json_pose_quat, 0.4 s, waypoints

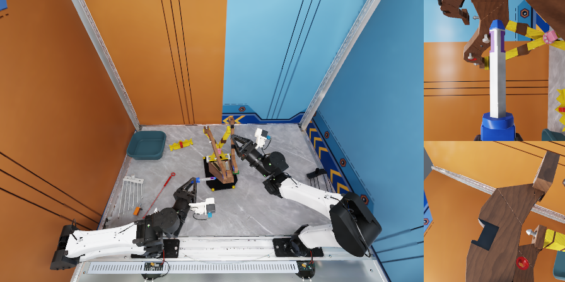R 339 -33 335, 67 69 27, 39 -2 -92, 30. L 182 129 263, 94 -34 -1, 0 1 -100, 22. Camera -129 51 876, 64 1 -76, 0 -100 -1
{"right": {"position": [0.339, -0.033, 0.335], "rotation": [0.684, -0.588, 0.141, -0.408], "gripper": 0.030}, "left": {"position": [0.182, 0.129, 0.263], "rotation": [0.407, -0.404, 0.583, -0.575], "gripper": 0.022}}

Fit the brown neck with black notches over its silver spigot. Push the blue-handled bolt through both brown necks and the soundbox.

{"right": {"rotation": [0.684, -0.588, 0.140, -0.408], "gripper": 0.000}, "left": {"position": [0.182, 0.131, 0.270], "rotation": [0.403, -0.409, 0.572, -0.585], "gripper": 0.000}}
